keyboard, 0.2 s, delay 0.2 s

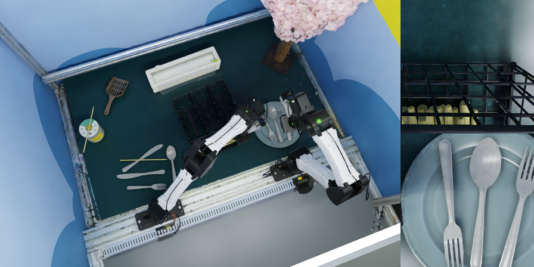R 339 1175 424, -13 92 37, 94 0 33, 22. L 163 1332 404, -1 100 -1, 40 0 -92, 4. Camera 1364, 0 95 30, 100 0 0

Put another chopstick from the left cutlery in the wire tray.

L> z13
